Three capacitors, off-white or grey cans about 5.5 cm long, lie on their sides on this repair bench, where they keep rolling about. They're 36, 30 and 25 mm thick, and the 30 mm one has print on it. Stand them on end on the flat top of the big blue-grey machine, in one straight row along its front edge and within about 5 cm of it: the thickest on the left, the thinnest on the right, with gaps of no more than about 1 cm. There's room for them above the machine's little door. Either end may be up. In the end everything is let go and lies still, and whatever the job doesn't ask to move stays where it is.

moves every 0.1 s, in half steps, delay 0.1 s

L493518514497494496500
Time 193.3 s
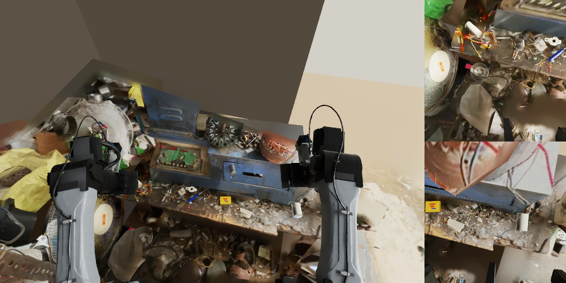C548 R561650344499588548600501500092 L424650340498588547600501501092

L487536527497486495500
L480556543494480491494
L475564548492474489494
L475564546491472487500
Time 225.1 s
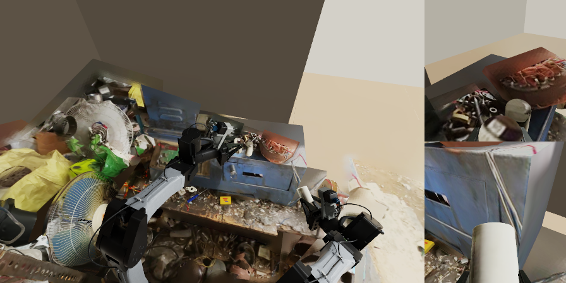C548 R575678343466520592594502534035 L520646380592508539539500408029

L512516508
L507518507
L503518505
L501518504
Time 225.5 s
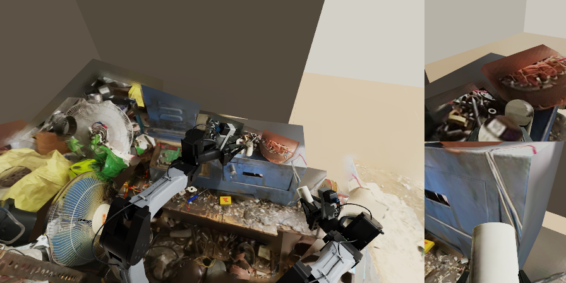C548 R575678343466520592594502534035 L522647380592507540540501408029

L500520502
L500520502
L500520502
L500520502
L500518500
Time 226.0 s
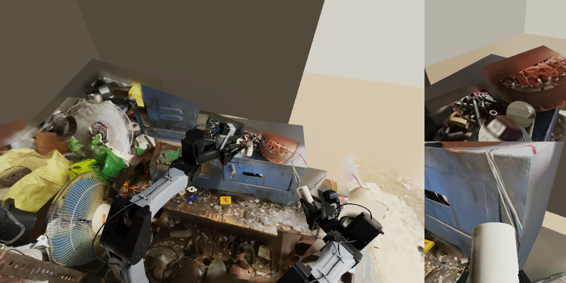C548 R575678343466520592594502534035 L522648381592507540540501408029

L500516500
L500512498
L500512498
L500512498
L500512498
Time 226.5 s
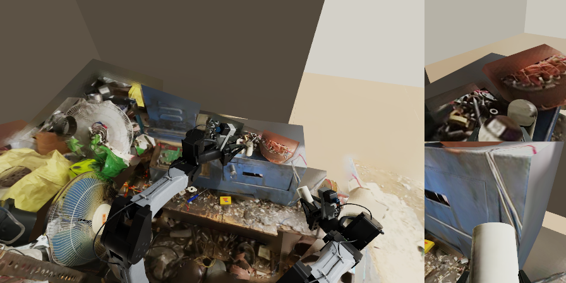C548 R575678343466520592594502534035 L522649381591508540540500408029

L500508498
hold
hold
L500500500500500500522
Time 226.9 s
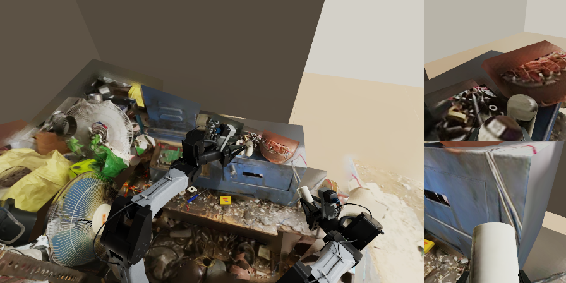C548 R575678343466520592594502534035 L522650381591508540540500408029

L500500500500500500522
L500500500500500500518
hold
hold
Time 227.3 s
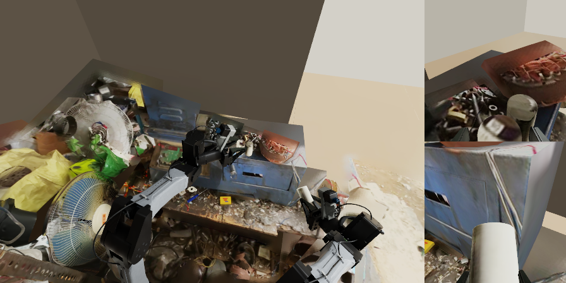C548 R575678343466520592594502534035 L522650381591508540540500408050

hold
R478488502502496500490 L480496490
R458476504506492501490 L457492480
R436464505509490502490 L454484464498502498500
R416468501506486509490 L452464453497504496500
R416482497502488518490 L456464452493506495500
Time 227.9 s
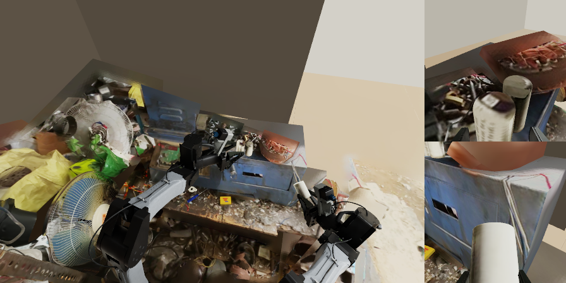C548 R568669344461514591591493540035 L518653377591511540540497409050

R420486498500488518490 L468466443489508494500
R420488500498488521490 L475468436482508493500
R423488503498488519490 L482470432480508492500
R426490507500490518490 L489470435478510490500
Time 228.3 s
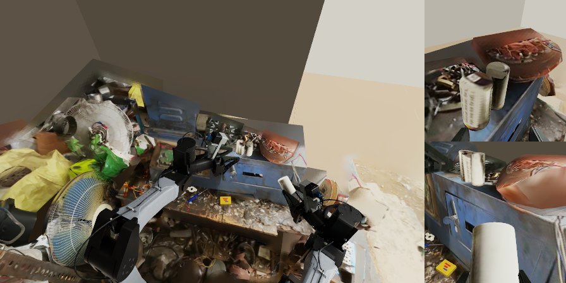C548 R553662344450507586586492550035 L514652370592514537539487409050

R429490512500492518490 L498472437473512489500
R436492515498494519490 L501476443471512489500
R444492524497496517490 L503478446471512489507
R451492528499500515490 L507478452473512489507
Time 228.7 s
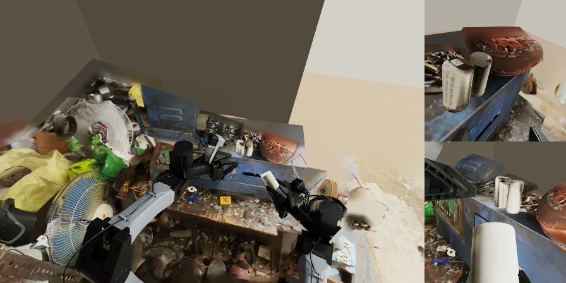C548 R539656346440499580579491560035 L514652364593516533536471411053

R457494531496502513490 L506476458475512489500
R470498533496504511490 L505478462480512490500
R491496524498508509490 L507478462471514489500
R504496518497510507490 L512480459463516489500
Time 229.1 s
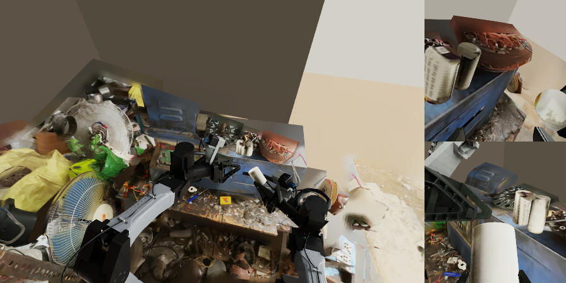C548 R532656349436497577577496564035 L515652361595516528533458416056

R506492509501510504490 L514476458459516488500
R504492507500508502490 L515472462463516487500
R503492505500506502490 L512468469471514487500
R503492504 L511470471475512489500
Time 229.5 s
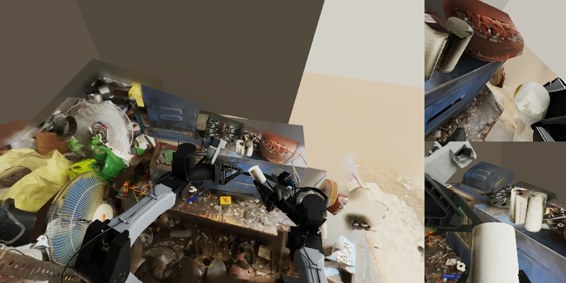C548 R532656350438497578578497562035 L517653356596517520527439425056

R503492504 L511472471478512490500
R500494502 L511472471478512490500
R500494500 L509474472478512490500
L506474478486510491500
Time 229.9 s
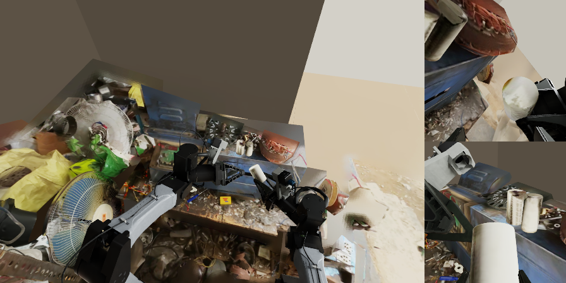C548 R533656351439497580580497560035 L519653354597517516523429434056

L503476483493508493500
L501480485497508496500
L502482487499508496500
L502482487502506498500
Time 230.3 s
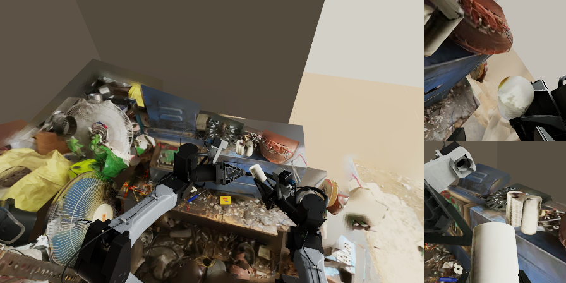C548 R533655351440496580580497560035 L519652353598516514521426437056

L502482489504506497500
L500482492504506497500
L499482494
L499482496
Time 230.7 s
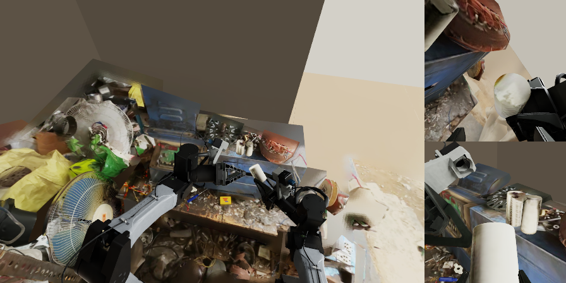C548 R533655351440496580580497560035 L519652352598515511519425437056

L498482500
L498484502
L498488502
L500492500
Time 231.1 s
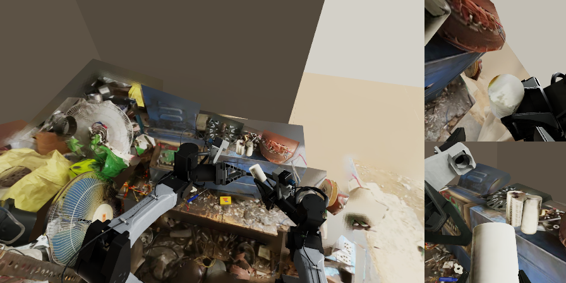C548 R533655351440496580580497560035 L520651352598514511518425436056

L500496500
L498496500
L498496500
hold
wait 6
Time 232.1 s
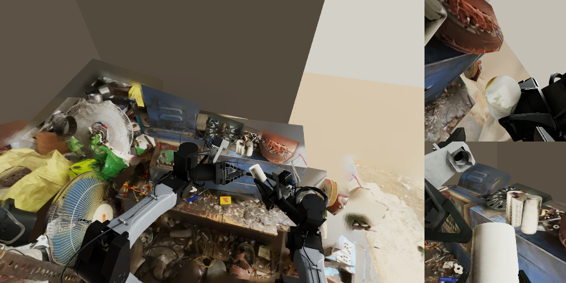C548 R533655351440496580580497560035 L519650351598514511518426435056

hold
L521498502500496498500
L535496503501496496500
L542498508499494496500
L531508514496492499500
L529522523492490502500
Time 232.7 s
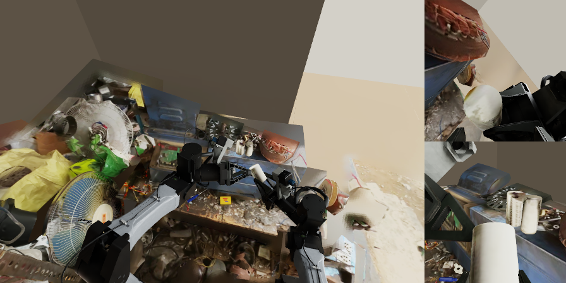C548 R533655351440496580580497560035 L524646349599510510514429432056

L527530525490492502500
L529532525490494502500
L529532521490494502500
R497500496 L530532518491496504500
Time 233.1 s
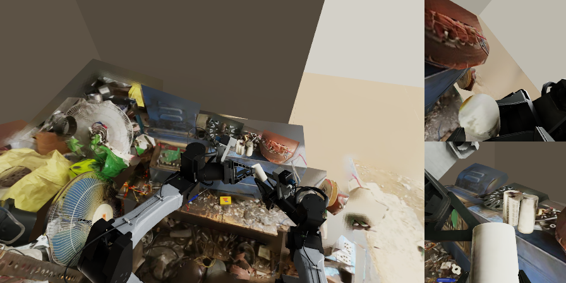C548 R534655351442496581581497558035 L527646351599510512515428432056

R493500495 L532532516491496504500
R491500494502494498490 L535532513491498504500
R488500492502492498490 L531534512491498504500
R486500491502490498490 L526534509491500504500
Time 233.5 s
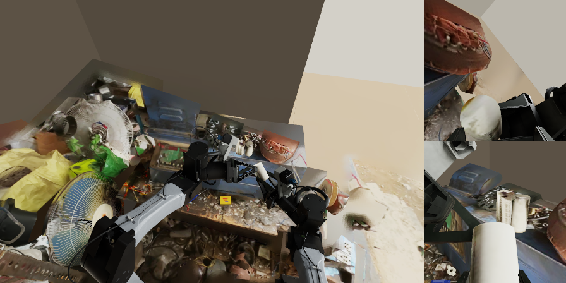C548 R535655352445496583583497555035 L528646352599510514516428432056

R484502489500488498490 L524532507491500504500
R484502489500488500490 L524532505491500504500
R484500489502488500490 L524532505491500504500
R486500491502490500490 L524532505493500504500
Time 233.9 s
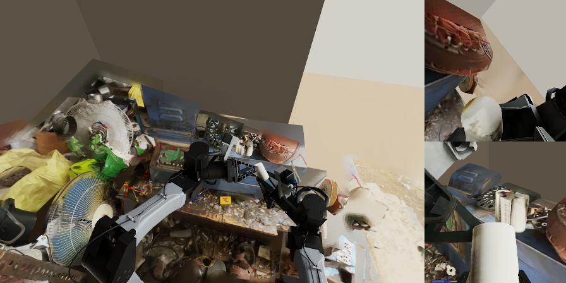C548 R535655352444496583583497556035 L529646353598510514517428433057

R486502493500490500490 L521530502492500502500
R512504508498508500490 L509518504
R526502519498518502490 L498514511
R529502521500522502490 L496512509
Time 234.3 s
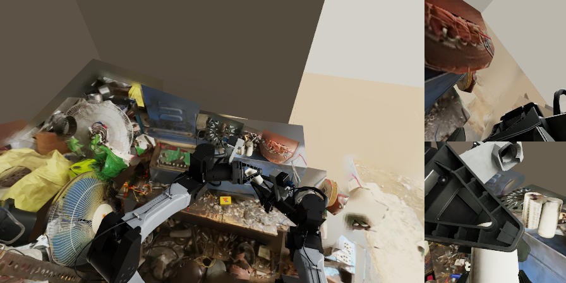C548 R529655348433496574574496567035 L532649352599511512516426434057

R527502521498520502490 L497512507
R526502519498520502490 L497510505
R522504516498516500490 L498510502
R517504513498512500490 L498508500
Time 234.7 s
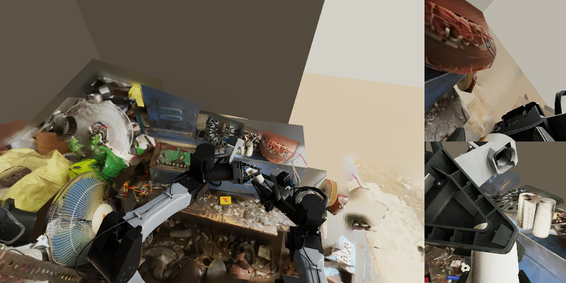C548 R531655349436496577577496564035 L532649352599511513516426435057

R510504508498508500490 L498508500
R505504505 L498508500
R502504502 L498508500
L498508500
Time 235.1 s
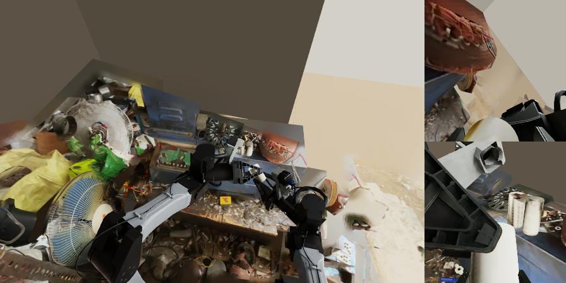C548 R532655350439496579580497560035 L532649352599511513517426435057

L498508500
L498506500
hold
hold
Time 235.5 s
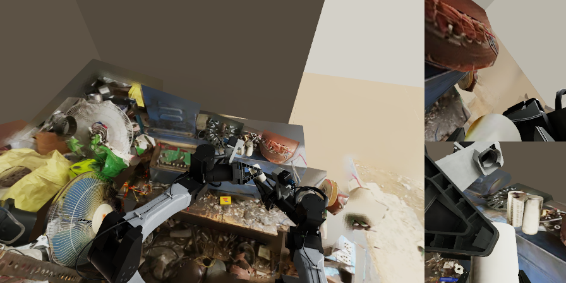C548 R532655350439496580580497560035 L532650352599511513517426435057

L498500500500500500460
L498500500500500500460
L500496498502502500465
L499494496502504500465
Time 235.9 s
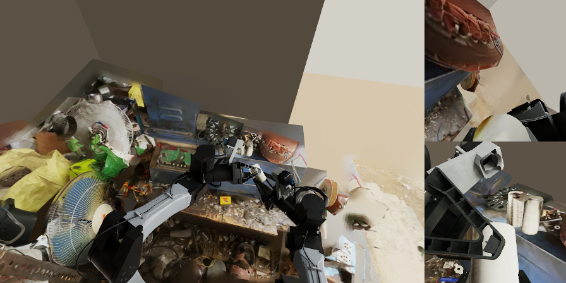C548 R532655350440496580580497560035 L532651353598512514518425436036

L499494496502502500465
L499494496
L500494498
R500502500500500500523 L500494498
R500502500500500500523 L502494498
R500502500500500500519 L500494498
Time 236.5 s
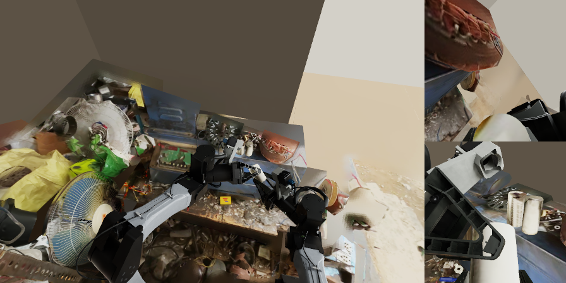C548 R532655350440496580580497560057 L532651352598512514518426436036

L500494500
L500494500
L500494502
R513502485 L488486513505500503490
R528504468 L474476524510500508490
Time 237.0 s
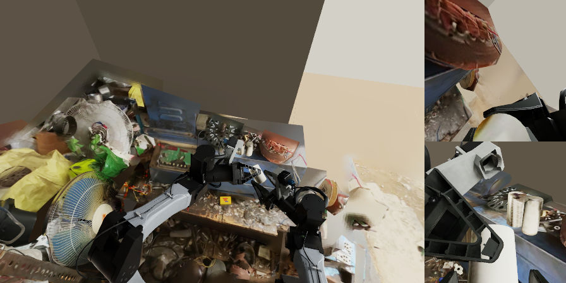C548 R533655350440496580580496560057 L532652352598514513519425437036

R542506453 L464462534525500513490
R544514444494494501500 L462452534540502514490
R548520445490490502500 L465456528547504519490
R550522445491486504500 L466462523551506522490
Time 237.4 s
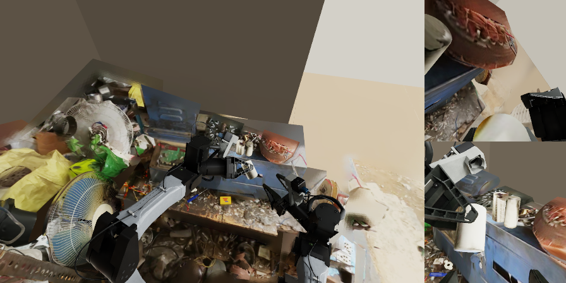C548 R545653344445495583583492555057 L524650358596525515528432432036

R528520456491484506500 L479466517544506516490
R500520469487482509500 L476470521548504517490
R489522484484484511500 L471476526547502523490
R492518491488490511500 L461476538551500529490
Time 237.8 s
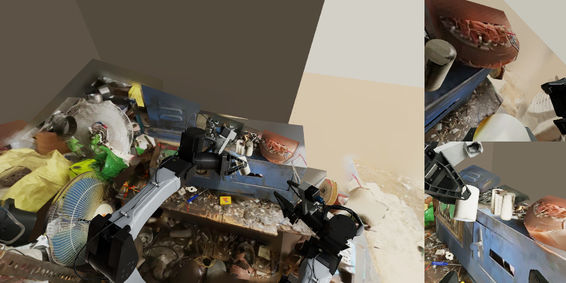C548 R548653338440495580580489559057 L519648359593534516532448421036

R497516496490496510500 L455472550557500531490
R502514498490498510500 L449474563558500533490
R502514500491498508500 L449478571558500533490
R502512500493500507500 L464484556546500523490
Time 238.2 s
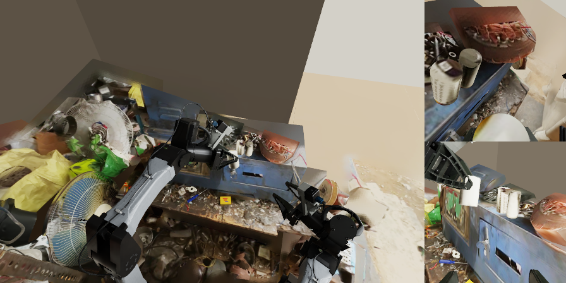C548 R547654338439496579579492561057 L511644366586544524539472412036

R500510500495500505500 L474492554539500521490
L482494551530502518490
L482496555526500517490
L484496544521498512490
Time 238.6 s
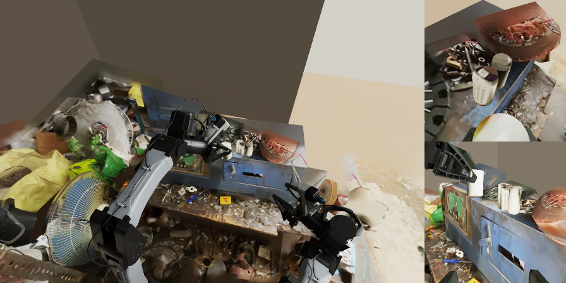C548 R547655338439496579579495561057 L507644373582548529539489409036

L497498533516498509490
L507498525511500506490
L511500524509498504490
L513504522507498505490
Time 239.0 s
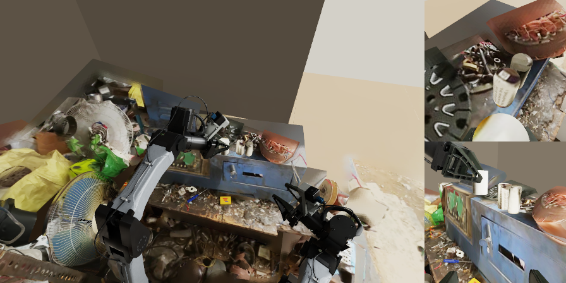C548 R547655338439496579579496561057 L507645378581549532539496408036

L514504520507498503490
L518500519507500503490
L520498516507500503490
L517496515507500503490
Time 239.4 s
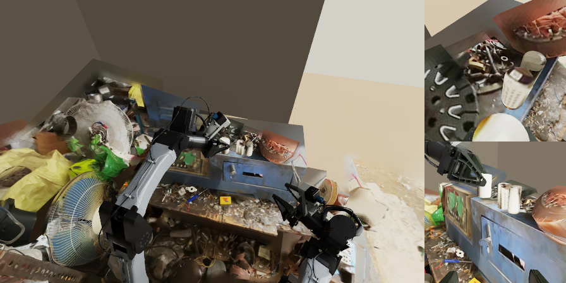C548 R547655338439496579579496561057 L507647381580550533540497408036

L514494507
L513492504
L513490502
L513492502
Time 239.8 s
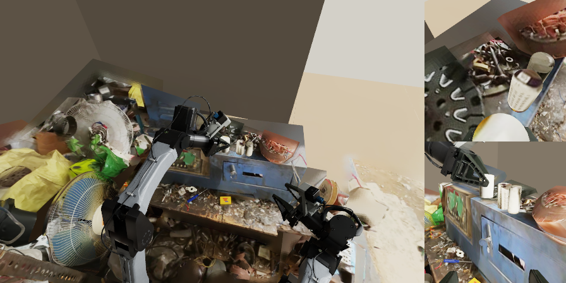C548 R547655338439496579579496561057 L508647382579551534540499409036

L512494500
L510498500
L506498501
hold
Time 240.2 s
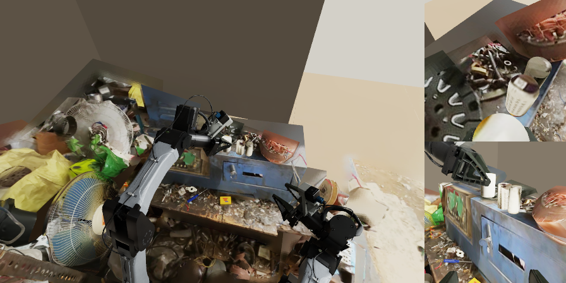C548 R547655338439496579579496561057 L509647382579551534540500408036

hold
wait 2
L507504503
L513510504
L515514505
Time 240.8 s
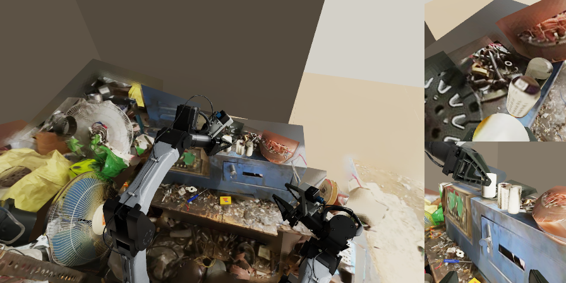C548 R547655338439496579579496561057 L510647382579550535540501408036

L515516505
L513520504
L507520503
L502524502
